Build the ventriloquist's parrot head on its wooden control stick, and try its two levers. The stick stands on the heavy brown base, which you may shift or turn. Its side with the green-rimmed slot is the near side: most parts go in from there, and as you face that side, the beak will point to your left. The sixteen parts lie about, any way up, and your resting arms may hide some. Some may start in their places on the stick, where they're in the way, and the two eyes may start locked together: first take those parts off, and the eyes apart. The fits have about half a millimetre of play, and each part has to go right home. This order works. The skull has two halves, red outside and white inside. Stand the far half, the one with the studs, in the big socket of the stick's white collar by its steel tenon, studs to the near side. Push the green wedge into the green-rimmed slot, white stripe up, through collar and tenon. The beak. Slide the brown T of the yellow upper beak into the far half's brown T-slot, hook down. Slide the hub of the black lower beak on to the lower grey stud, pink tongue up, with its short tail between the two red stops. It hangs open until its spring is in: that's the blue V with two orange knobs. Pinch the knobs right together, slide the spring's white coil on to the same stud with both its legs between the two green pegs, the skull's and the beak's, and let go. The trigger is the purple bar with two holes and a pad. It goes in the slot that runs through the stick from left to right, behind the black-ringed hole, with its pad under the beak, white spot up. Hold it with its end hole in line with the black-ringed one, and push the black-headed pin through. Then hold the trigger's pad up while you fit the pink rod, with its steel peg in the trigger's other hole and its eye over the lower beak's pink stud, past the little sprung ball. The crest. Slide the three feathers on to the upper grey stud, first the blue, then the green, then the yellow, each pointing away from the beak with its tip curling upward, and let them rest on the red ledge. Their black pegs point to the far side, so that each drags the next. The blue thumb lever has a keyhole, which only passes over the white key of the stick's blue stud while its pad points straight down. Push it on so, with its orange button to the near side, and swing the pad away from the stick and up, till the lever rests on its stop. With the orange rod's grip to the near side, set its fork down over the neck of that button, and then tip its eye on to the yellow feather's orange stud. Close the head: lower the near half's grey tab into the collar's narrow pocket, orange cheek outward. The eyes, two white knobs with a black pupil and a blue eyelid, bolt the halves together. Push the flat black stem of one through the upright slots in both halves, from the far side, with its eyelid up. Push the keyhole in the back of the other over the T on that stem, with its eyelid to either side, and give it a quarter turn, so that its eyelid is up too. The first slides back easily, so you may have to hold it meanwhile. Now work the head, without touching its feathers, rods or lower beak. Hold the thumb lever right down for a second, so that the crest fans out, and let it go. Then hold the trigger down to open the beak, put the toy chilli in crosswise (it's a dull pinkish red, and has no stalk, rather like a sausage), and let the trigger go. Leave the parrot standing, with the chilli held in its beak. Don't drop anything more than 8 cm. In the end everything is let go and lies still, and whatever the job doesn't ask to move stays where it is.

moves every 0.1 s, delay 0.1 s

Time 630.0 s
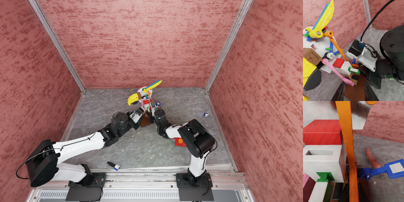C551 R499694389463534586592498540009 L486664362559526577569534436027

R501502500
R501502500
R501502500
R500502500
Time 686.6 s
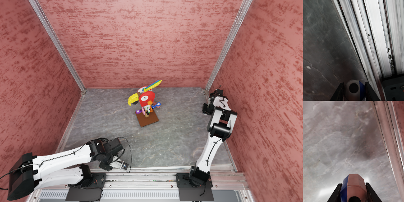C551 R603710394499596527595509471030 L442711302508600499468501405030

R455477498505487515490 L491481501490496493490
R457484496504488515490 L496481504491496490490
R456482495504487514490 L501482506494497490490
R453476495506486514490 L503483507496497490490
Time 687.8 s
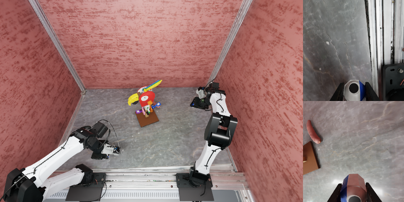C551 R572685392464585539593538504030 L435701311524597493489496401030

R457472496507487512490 L503480522496490488490
R465476497506489510490 L504483516497494489490
R464476497506489511490 L505484515497494489490
R463475497506488511490 L505483515496493488490
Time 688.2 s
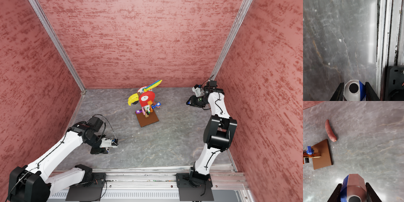C551 R564679391456580540589543513030 L434698317530595495500494400030

R458470497507486512490 L504480521496490487490
R465474498507488510490 L505483516497493489490
R466469499508488510490 L506483516497493488490
R465467500509488511490 L506483516496492488490
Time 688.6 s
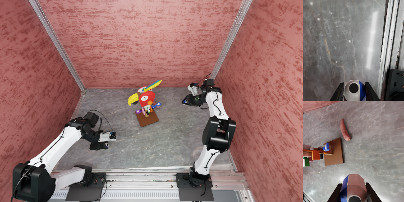C551 R554673389445575538584549524030 L433695323537593496511491401030

R459462500510487512490 L504480522495489487490
R466469500509489510490 L505483516496492489490
R466467499509489510490 L506483516496491488490
R465466499509488511490 L506482517495490487490
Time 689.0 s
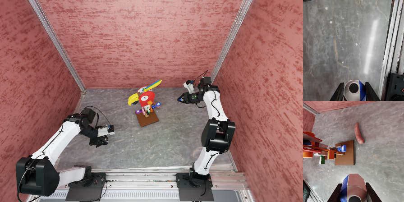C551 R545666389437568537578553534030 L432691328544590497519488403030

R459461500510486512490 L505480523494487486490
R467468499508489510490 L506483518496491488490
R467467498508489511490 L506483517495491487490
R466467498508488511490 L506482518495490486490
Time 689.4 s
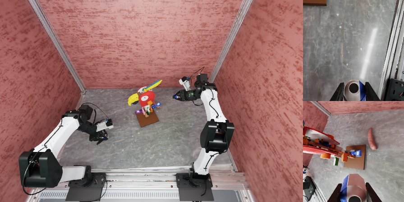C551 R537659389430562536571554544030 L432689334550587499527483405030

R460462498510487513490 L505479524494487485490
R467468499509489511490 L506483519495490487490
R467469499508489511490 L507482518495490487490
R466465500509488511490 L506481520494489486490
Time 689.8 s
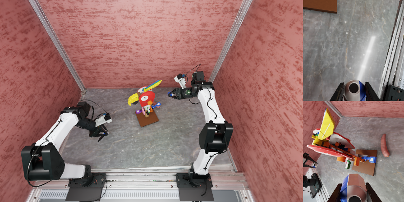C551 R527651387422554532562556554030 L432685340557582501536476410030

R460459500511486512490 L505479525494487485490
R468468501509489511490 L505482520495490487490
R468474501507489510490 L506482521494490486490
R466476502505489510490 L507480524494489484490
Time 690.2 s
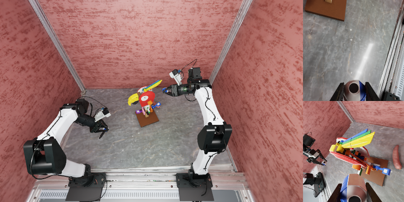C551 R518642386416546529553555565030 L432682345563578503542469415030

R463473501506488510490 L506479527494488484490
R458472502506487511490 L506478529493487483490
R458476503504487510490 L506477531493487482490
R460480504503488510490 L506477531494487482490
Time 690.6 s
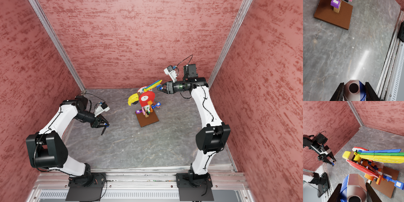C551 R508633384411539524543553573030 L432679352570572506548460422030

R472488505502491508490 L507476535493486480490
R484496505500494506490 L508473540493485479490
R492499508500496504490 L510470547493485477490
R494501508500497503490 L511469549493486476490
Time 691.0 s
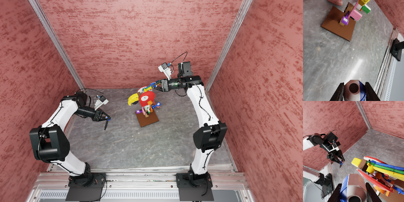C551 R501629383408534519536553577030 L434674362577563510552447432030

R494502508500497503490 L509475537495490481490
R494503507500497503490 L509475537496491481490
R494503506500497503490 L510474539497491480490
R496501504500498502490 L509476536498493482490
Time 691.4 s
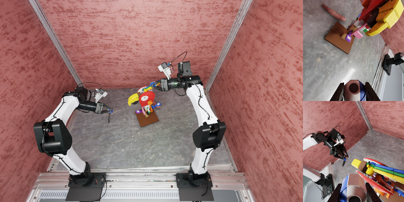C551 R501629385407533518534554577030 L436669372584552516551435443030

R497498501 L510475540500494481490
R498497499 L512473542500495481490
R499498499 L513474540501496482490
L514471541503497482490
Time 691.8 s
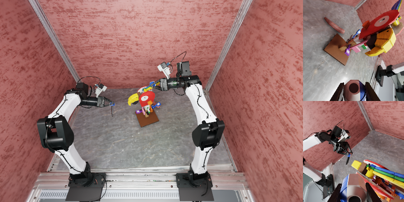C551 R500629386406531517532555577030 L438665383588542521547427450030

L514469542504497482490
L514468543505498483490
L513476534500499485490
L511483524494499487490
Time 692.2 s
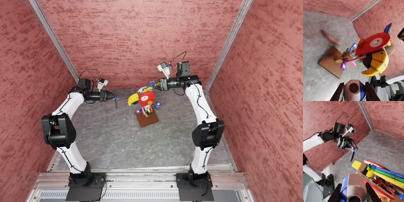C551 R499629386406531517532555578030 L441661392591532526541421454030

L510490516489499489490
L510493512486499489490
L510495512485499490490
L510496511485499490490
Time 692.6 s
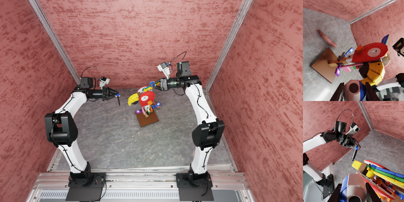C551 R499629386406531517532555578030 L445660397593527526535412468030

L515492522488499488490
L521486532491499485490
L524482538494499484490
L524473539503499484490
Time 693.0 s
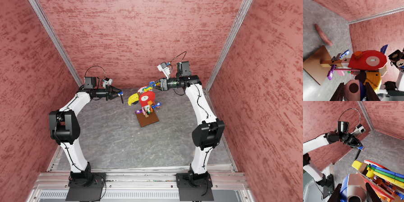C551 R499629386406531517532555578030 L449661402594523526528405486030

L522464538510498485490
L521456539517497486490
L521455540520496487490
L523469534512497489490
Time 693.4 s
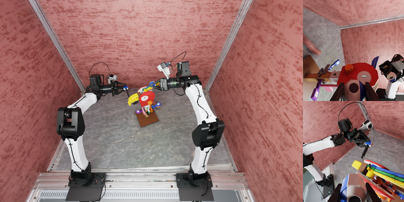C551 R499629385406531517532555577030 L457656412595511529515402486030

L524483526502498491490
L524496520494499492490
L524502518491500493490
L516502515494499494490
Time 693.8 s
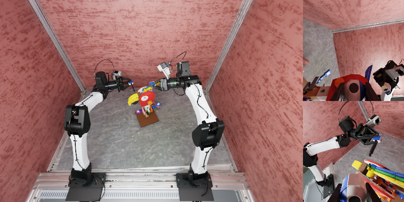C551 R499629385406531516532555577030 L466653419596503529507401488030

L514502511496499496490
L512499508499500497490
L513497508502500497490
L513498507503500497490
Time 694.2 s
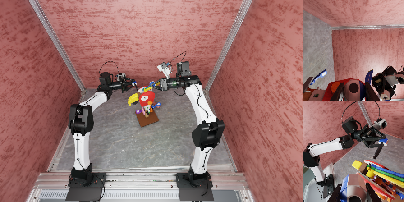C551 R499629385406531516532555577030 L471655420596503528504400499030

L511500507503500498490
L509500507503500498490
L508499507504500498490
L508498507504500498490
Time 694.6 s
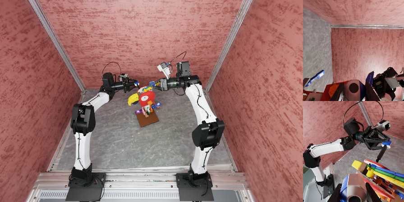C551 R500629385406531517532555577030 L475656420596503527502400502030

L508498507504500498490
L506496507505500498490
L503495507506499498490
L501495507507499499490
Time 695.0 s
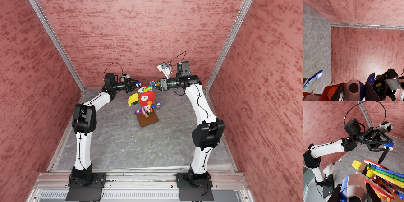C551 R500629386407531517532555577030 L477657420597503526501400505030

L500495507507499499490
L500496506507499499490
L500495506507499499490
L500496505506500499490
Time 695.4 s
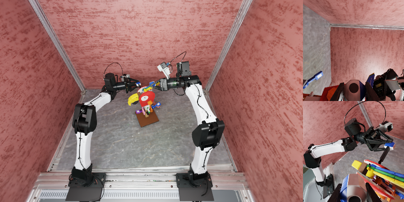C551 R500629386407531517532555577030 L477657420596502527501400504030

L500497503504500499490
L499498502
hold
hold
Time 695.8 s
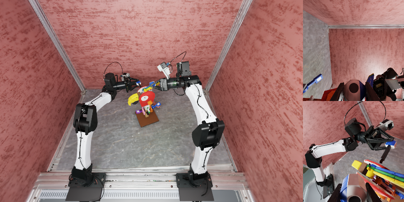C551 R500629386407531517532555577030 L477656421596500527500400499030

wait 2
L496499497500500500490
L494497496
L492496494501500500490
L492496494
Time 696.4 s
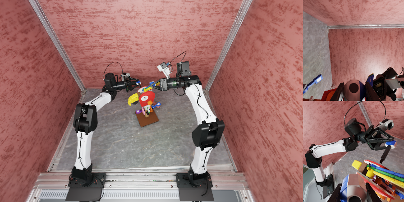C551 R500629386407531517532555577030 L477656422596499527500400498030

L495496492
L498492490
L499490489
L500487488
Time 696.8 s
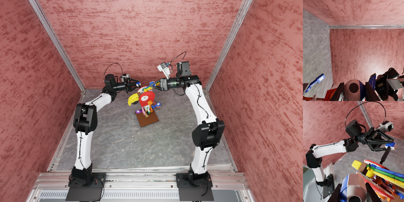C551 R500629386407531517532555577030 L477658421596500527500400500030

L500484488503500499490
L499481489504500499490
L499480490504500499490
L499480491503500499490
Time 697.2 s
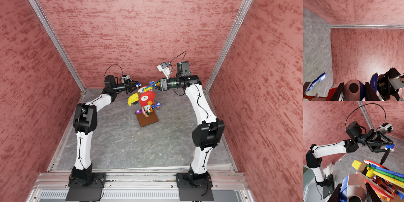C551 R500629386407531517532555577030 L477660420596500527500400501030

L499481491
L499481490
L499483492
L500488495
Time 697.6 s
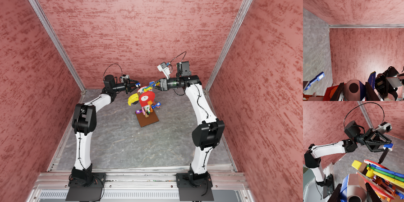C551 R500629386407531517532555577030 L477657419596499527500400499030

L500497498
L501505500
L501507501
L501506501
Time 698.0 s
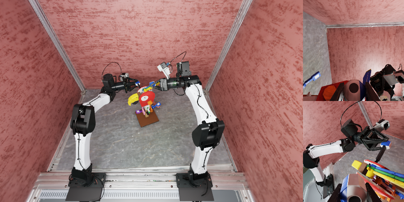C551 R500629386407531517532555577030 L476653418596498527499400496030

L501505501
L500505501
L500505501
L500505501
L500504501
L500504501
L500504501
L500504501
L500504501
L500504501
L500504501
L500503501
L500503501
L500503501
L500503501
L500503501
L501504500
L502504499500502501490
L502503499
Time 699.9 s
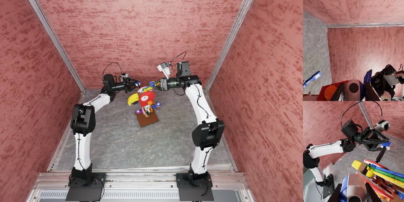C551 R500629386407531517532555577030 L477654418596499527499400497030

L502501499
L502498499
L502495498503500500490
L502494498
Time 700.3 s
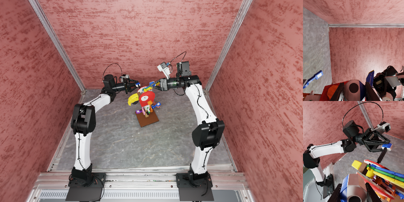C551 R500629386407531517532555577030 L477656418596500527500400500030

L501493498
L500494499
L500495500
L499495500
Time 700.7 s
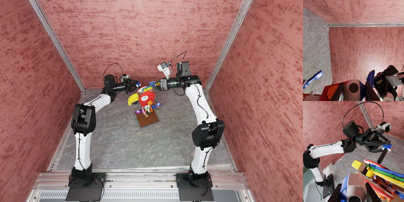C551 R500629386407531517532555577030 L477656418596500526500400499030

L499496499
L498495499
L498495499
L499495499
L499495499
L499495499
L500495498
L500495497
L500495497
L500494497
L501492497
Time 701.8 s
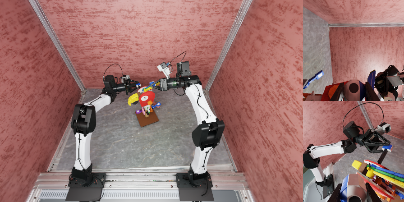C551 R500629386407531517532555577030 L477657418596500526500400499030

L501492497
L501492497
L501492497
L501492497
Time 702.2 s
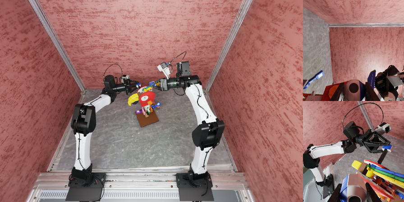C551 R500629386407531517532555577030 L477657418596500527500400499030

L500494498
L501497498
hold
hold
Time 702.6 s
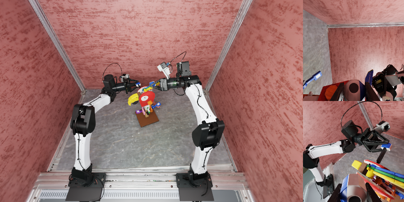C551 R500629386407531517532555577030 L477655417596499527500400497030

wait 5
L497502503
L495503506
L495503506
L495503505
L495502505
L497502504
L500501502
L499502502
L498501502
L499501502
L499501502
L499501502
L498501502
L499500502
L499500502
L499500502
L499500502
L499501501
L500502500
L500504500
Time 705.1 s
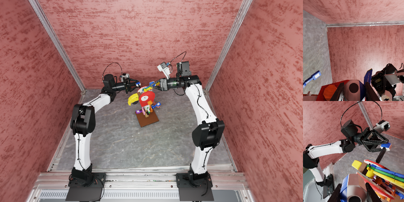C551 R500629386407531517532555577030 L477654417596499526500400496030

L500504500
L500503500
L500503500
L500504500
L500503500
L500504500
L500503500
L500503500
L500503500
L500503500
L500502499
